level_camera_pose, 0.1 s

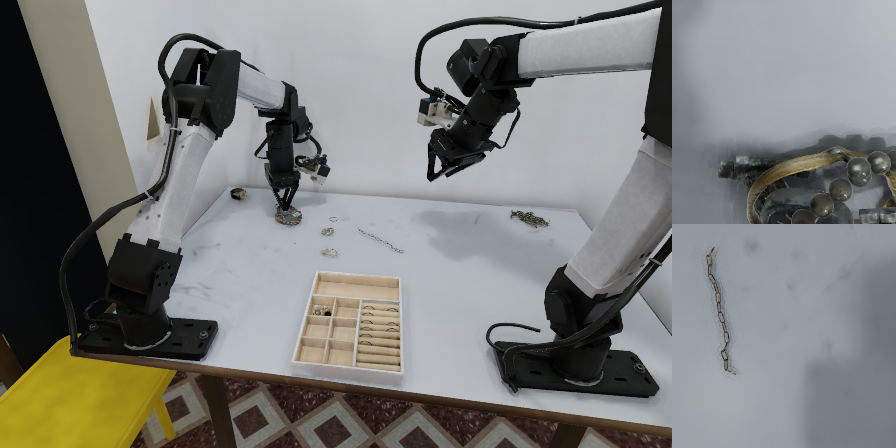R 196 289 704, -25 87 42, 86 0 52, 40. L -126 433 865, -1 100 -3, 35 -2 -94, 23. Camera 467, 0 49 87, 100 0 0
R549572426475587542586500552040 L469608466499600497535498406023

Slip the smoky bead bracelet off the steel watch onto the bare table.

R549572426475587541586500552040 L469608466499600498535498406018
